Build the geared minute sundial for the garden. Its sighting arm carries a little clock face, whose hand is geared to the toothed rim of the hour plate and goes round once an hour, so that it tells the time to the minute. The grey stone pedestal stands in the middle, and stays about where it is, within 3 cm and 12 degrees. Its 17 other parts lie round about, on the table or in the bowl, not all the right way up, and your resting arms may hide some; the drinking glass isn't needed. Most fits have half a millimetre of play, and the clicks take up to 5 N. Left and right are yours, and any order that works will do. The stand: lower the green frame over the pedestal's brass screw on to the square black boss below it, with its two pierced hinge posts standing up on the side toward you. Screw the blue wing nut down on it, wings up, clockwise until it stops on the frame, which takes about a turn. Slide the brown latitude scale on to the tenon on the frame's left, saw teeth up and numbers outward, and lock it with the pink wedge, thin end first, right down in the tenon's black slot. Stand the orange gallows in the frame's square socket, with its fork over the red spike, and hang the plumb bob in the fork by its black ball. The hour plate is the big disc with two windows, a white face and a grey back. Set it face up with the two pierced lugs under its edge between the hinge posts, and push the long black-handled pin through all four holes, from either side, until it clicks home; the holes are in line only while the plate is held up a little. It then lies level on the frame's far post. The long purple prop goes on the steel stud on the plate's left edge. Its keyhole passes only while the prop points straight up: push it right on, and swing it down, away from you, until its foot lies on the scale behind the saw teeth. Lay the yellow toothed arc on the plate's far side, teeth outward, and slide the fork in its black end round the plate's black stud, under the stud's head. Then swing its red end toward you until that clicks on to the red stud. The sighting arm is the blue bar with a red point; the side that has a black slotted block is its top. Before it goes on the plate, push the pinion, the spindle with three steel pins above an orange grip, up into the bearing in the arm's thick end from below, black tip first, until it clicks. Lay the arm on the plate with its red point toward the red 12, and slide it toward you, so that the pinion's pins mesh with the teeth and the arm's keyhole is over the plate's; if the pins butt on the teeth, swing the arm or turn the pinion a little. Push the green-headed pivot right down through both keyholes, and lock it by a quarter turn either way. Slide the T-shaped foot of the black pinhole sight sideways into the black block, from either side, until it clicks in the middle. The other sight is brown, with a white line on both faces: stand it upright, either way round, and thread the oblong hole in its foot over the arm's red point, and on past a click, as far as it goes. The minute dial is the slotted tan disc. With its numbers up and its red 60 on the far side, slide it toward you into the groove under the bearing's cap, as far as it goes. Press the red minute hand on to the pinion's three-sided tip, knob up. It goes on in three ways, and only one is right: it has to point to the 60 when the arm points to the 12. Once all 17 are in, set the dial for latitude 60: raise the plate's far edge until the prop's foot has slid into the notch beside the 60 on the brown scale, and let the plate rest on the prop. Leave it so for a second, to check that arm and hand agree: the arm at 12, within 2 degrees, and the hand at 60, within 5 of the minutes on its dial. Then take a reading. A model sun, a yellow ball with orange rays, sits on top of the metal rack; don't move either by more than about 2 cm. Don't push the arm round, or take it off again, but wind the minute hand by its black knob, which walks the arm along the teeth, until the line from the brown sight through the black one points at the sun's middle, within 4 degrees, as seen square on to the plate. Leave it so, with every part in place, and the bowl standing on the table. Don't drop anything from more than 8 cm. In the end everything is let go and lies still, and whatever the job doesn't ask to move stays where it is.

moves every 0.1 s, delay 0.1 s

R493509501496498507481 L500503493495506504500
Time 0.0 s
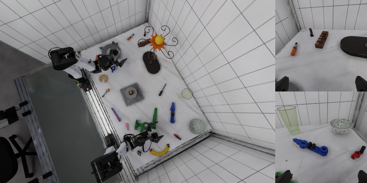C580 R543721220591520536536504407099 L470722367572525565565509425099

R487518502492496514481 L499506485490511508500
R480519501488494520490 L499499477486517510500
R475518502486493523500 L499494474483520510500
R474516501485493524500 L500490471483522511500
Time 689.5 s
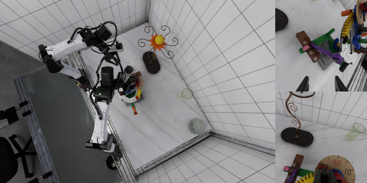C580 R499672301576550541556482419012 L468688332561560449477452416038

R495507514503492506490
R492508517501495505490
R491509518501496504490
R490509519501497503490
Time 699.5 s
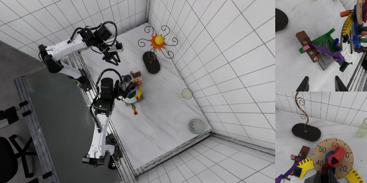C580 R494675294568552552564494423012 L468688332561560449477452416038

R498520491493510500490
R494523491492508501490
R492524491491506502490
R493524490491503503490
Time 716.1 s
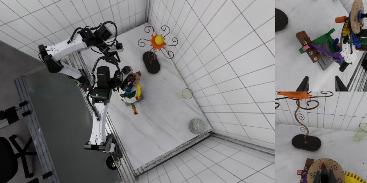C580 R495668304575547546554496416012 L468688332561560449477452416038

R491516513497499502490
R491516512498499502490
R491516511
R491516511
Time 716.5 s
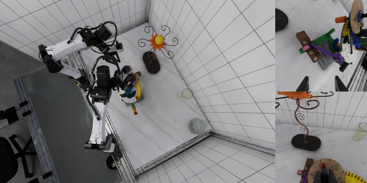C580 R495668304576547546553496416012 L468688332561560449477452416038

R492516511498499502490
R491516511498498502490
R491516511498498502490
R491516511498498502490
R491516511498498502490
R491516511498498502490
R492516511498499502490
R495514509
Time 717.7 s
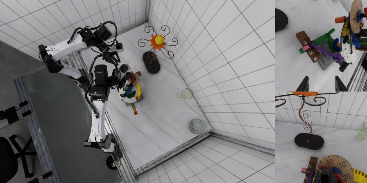C580 R491670306575547547555496416012 L468688332561560449477452416038

R502509502
R502509502
R502509502
R502509502
R502509502
R502509502
R502509502
R502509501
R502508501
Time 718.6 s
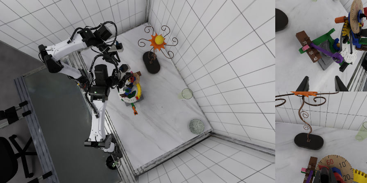C580 R492670306575547547555496416012 L468688332561560449477452416038

R501508501
R505509501
R508509501497498502490
R509508500497498502490
R510507500497498502490
R510507499497499502490
R510507499497499502490
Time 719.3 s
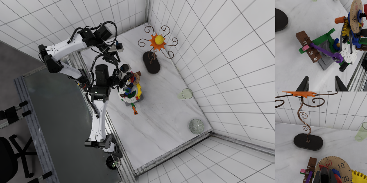C580 R493669306575547546554496416012 L468688332561560449477452416038

R509507498497498502490
R509508498497498501490
R509508497497498501490
R509508497497498501490
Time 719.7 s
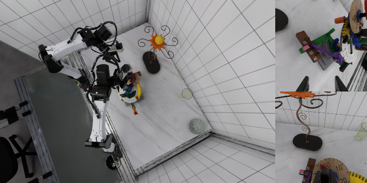C580 R494669306575547546554496416012 L468688332561560449477452416038

R509508496497498502490
R509508496497498502490
R509508495497499501490
R509508494497499501490
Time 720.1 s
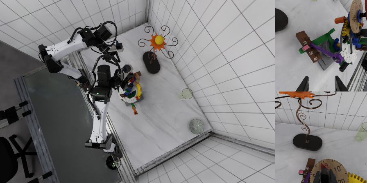C580 R495669305574548547555496416012 L468688332561560449477452416038

R508509494497499501490
R508509494497498501490
R507509495497498501490
R505509496497498501490
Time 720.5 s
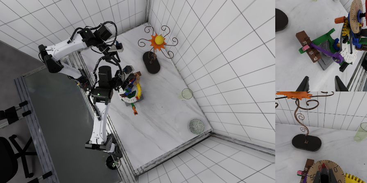C580 R497669304575548546554497416012 L468688332561560449477452416038

R504508498497498501490
R503506499498498500490
hold
R499498499
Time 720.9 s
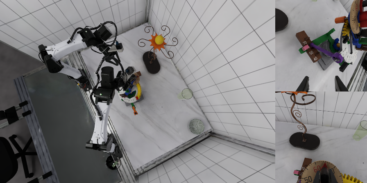C580 R498671303574550545554496416012 L468688332561560449477452416038

R499498499
R499498499
R499498499
R498498499
R498498499
R499498499
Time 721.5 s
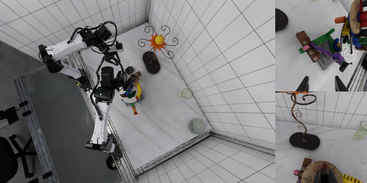C580 R498672304574549545555495416012 L468688332561560449477452416038

R503496496499499499490
R507494493
R509495488499500498490
R511495483
R511498479498501498490
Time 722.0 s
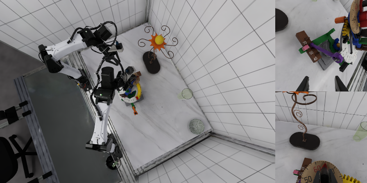C580 R498671303574549546555495417012 L468688332561560449477452416038

R510500477496502498490
R507503478495501499490
R505505477494501499490
R502507478494500500490
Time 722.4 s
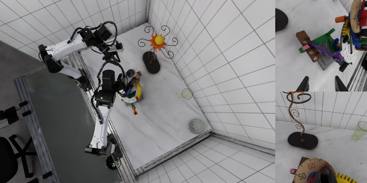C580 R499672299574549546555495417012 L468688332561560449477452416038

R499509479494500500490
R495514481493500500490
R491519482492500501490
R489520484492499501490
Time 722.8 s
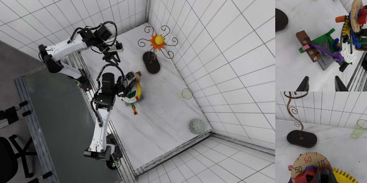C580 R498673296574549546556495417012 L468688332561560449477452416038

R487520485492499502490
R486521488493498502490
R484521490493497503490
R484521492493497503490
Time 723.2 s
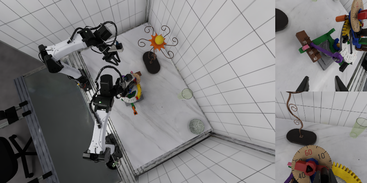C580 R496675294574549546556495417012 L468688332561560449477452416038

R482521494493496504490
R482521497494496504490
R480521499494495505490
R479521503494495505490
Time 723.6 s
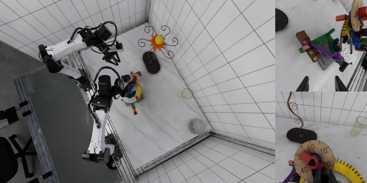C580 R493676294574549546555494417012 L468688332561560449477452416038

R479520506494495505490
R482518508495495504490
R484518509495496504490
R485517510495496505490
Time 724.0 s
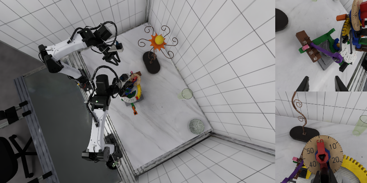C580 R491677296573549547557495418012 L468688332561560449477452416038

R485517511496496505490
R487516512496496505490
R488515512497496504490
R490513514497496504490
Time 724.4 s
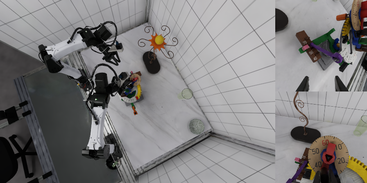C580 R490677299573549547556494418012 L468688332561560449477452416038

R492512514497497504490
R497510514497497504490
R501509512497498503490
R503508511498497504490
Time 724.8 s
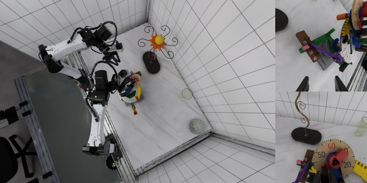C580 R490676301574549546556493417012 L468688332561560449477452416039

R506507512498497504490
R508505511498497503490
R510503509498498502490
R512502507
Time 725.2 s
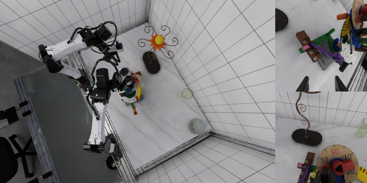C580 R492675303574549547556494417012 L468688332561560449477452416039

R514500505498500501490
R516498502
R518497501499501500490
R516498499
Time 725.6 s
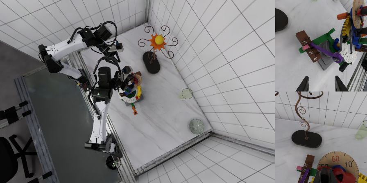C580 R495673304573549547556494418012 L468688332561560449477452416039

R515498497499502499490
R514499497
R514498496
R514498496
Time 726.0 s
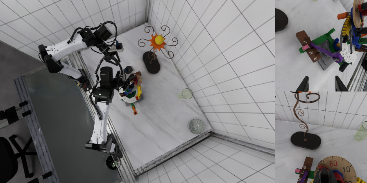C580 R497672304574549546556494417012 L468688332561560449477452416039

R512499496
R509500497
R508501497
R508501497
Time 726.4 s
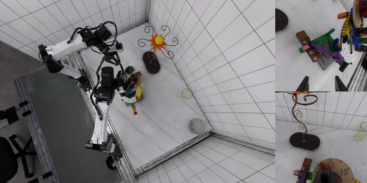C580 R498671304574549546555494417012 L468688332561560449477452416039

R508501497
R508501497
R508501497
R508501497
R510497495499502499490
R512493492500503499490
R516488489501503499490
R518484487503503498490
R519485484502503498490
R519486481501503497490
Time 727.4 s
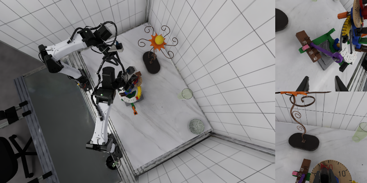C580 R501671302574549545555495416012 L468688332561560449477452416039

R518488480500503497490
R517490479500503497490
R515493478499503498490
R513495478498503498490
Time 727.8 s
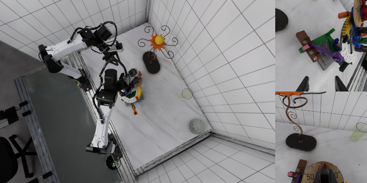C580 R503670299574549545554495416012 L468688332561560449477452416039

R511497478497502498490
R510500477496502498490
R508502476496501498490
R506504476495501499490
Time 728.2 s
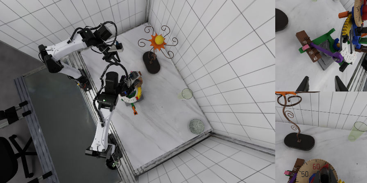C580 R503671296574550545554495416012 L468688332561560449477452416039

R503506478495500499490
R500508479494500500490
R495510481494500500490
R491511483494499500490
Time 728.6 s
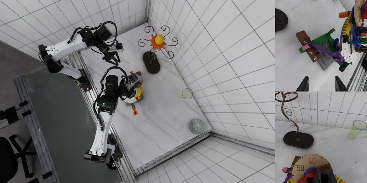C580 R503672292573550546555495417012 L468688332561560449477452416039

R489516484493499501490
R488521484492499501490
R487521486492499502490
R486522488493498502490
